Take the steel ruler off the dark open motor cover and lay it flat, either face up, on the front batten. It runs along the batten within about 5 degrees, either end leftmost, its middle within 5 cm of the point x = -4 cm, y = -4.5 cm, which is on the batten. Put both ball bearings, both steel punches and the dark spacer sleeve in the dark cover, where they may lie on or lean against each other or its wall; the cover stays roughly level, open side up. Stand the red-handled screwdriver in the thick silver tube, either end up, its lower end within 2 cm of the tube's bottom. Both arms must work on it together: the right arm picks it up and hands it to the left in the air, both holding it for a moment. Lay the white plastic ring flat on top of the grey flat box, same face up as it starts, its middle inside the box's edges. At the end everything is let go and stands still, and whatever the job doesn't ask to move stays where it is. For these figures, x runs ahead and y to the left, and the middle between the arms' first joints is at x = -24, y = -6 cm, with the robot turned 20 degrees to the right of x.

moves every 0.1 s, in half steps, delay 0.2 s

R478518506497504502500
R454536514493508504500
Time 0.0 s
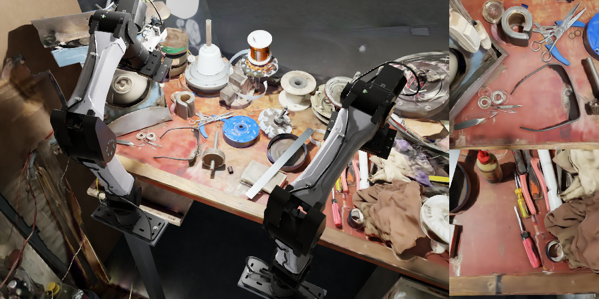C550 R575673402522588542591498458092 L449670461519587545591502458092

R436548518491510508489
R434542515494516506489
R439536511497522502495
R456522505500522500500
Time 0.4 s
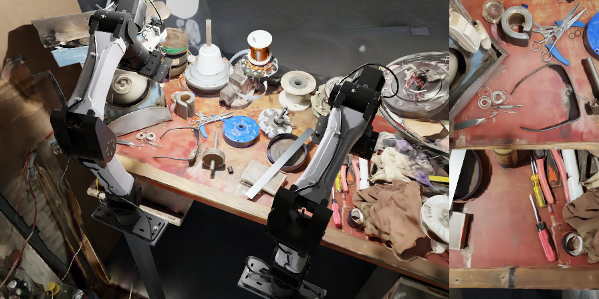C550 R565682405516592535592499460082 L449670461519587545591502458092

R458524507498524501494
R457530510498526501493
R442540512495524503500
R459532509495520503500
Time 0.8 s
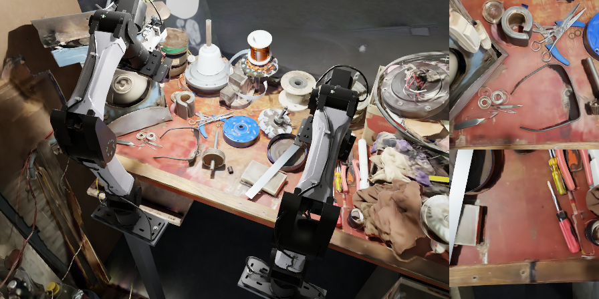C550 R557687407516594531589499455077 L449670461519587545591502458092

R460534511495522503494
R456542515493524504494
R440556518489522505500
R456544513490520504500
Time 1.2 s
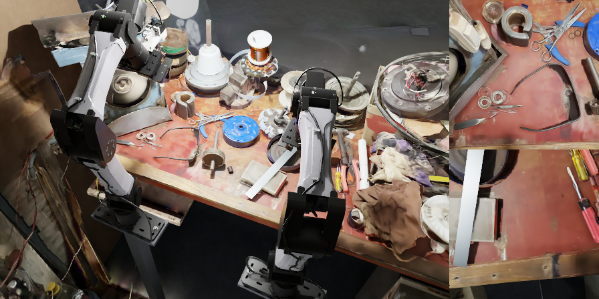C550 R548693409515595527586500450071 L449670461519587545591502458092

R459544513490520504493
R454544514492522502493
R441554515489520505500
R454546509490518504500
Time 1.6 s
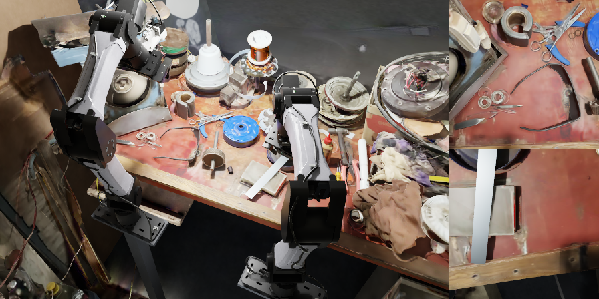C550 R539700412513597521583501445065 L449670461519587545591502458092

R457546510490520504493
R451548511489520505493
R440556513487518506500
R450548507489516505500
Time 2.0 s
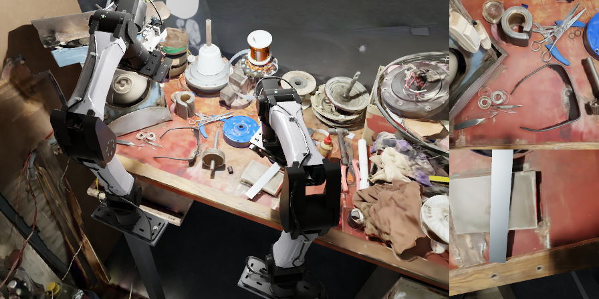C550 R529708415512598516579501439056 L449670461519587545591502458092

R462548502491514505500
R471546499493512504500
R475548497490510504500
R476546496490508504500
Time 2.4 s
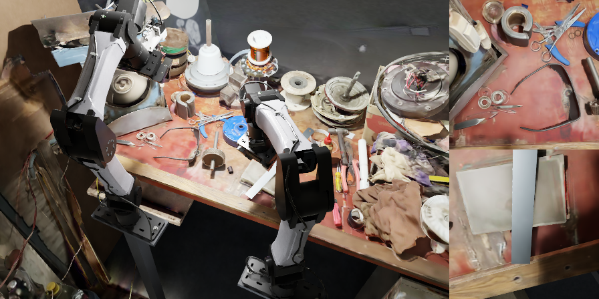C550 R522715418510599513576501435056 L449670461519587545591502458092

R482532494492506502500
R488528491494504501500
R492526491494502501500
R494530487493502500500
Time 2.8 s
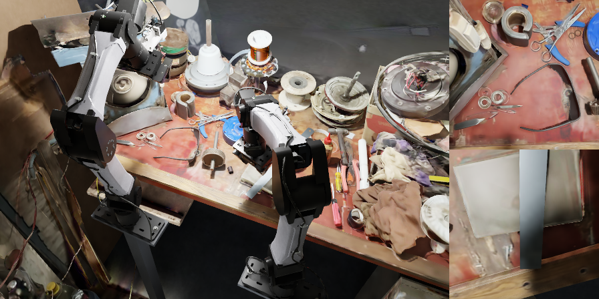C550 R520720418509599512574501433056 L449670461519587545591502458092

R494528487493502500500
R494528487493502500500
R495528489493500500500
R494526487493500500500
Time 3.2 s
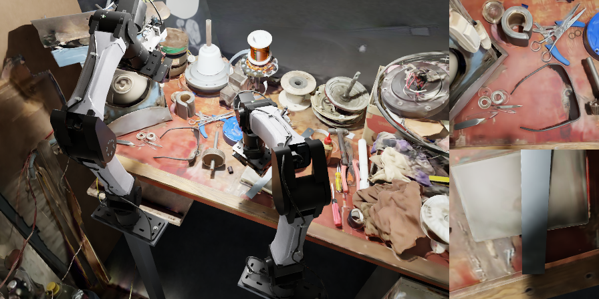C550 R519723419509599512574502433056 L449670461519587545591502458092

R494520487493500500500
R494514487493500500500
R494512487492500498500
R495512484490500499500
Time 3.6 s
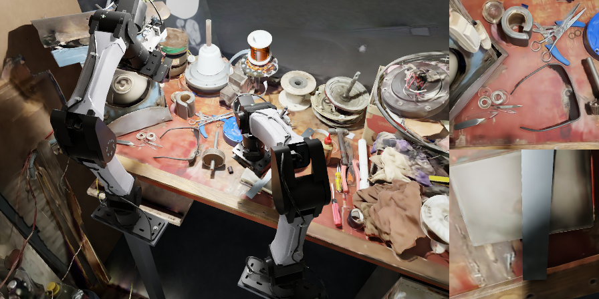C550 R519725419509599513574502433056 L449670461519587545591502458092

R498510485492500498500
R501506486493502500500
R501506486493502500500
R501506486493502500500
